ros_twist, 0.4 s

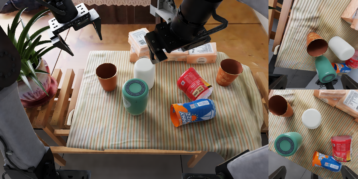R 274 -80 231, 27 18 -95, 50 -87 -2, 92. L 338 152 204, -1 -26 -97, 47 -85 23, 90. Camera -82 -7 562, 59 3 -81, 3 -100 -2

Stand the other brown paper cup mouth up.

right_twist: {linear: {x: 0.000, y: 0.000, z: 0.000}, angular: {x: 0.00, y: 0.00, z: 0.00}}
right_gripper: {position: 0.092}
left_twist: {linear: {x: -0.010, y: -0.025, z: 0.009}, angular: {x: 0.00, y: 0.00, z: 0.00}}
left_gripper: {position: 0.092}
